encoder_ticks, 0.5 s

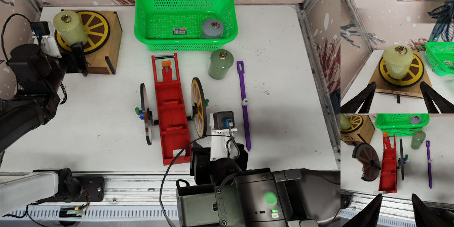R joints 97 73 67 -80 42 92, 93 -88 218, 65 13 -75, 9 -99 -9, 56. L joints 2 77 31 27 0 -1, 406 317 176, 94 3 -34, 4 -100 0, 87. Camera -1 0 700, 34 0 -94, 0 -100 0
3151,2875,2807,1138,2525,3096,56,2065,2923,2405,2352,2047,2037,87

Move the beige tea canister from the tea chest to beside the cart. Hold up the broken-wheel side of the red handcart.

3281,3125,2910,1103,2557,3260,55,2065,2923,2405,2352,2047,2036,87
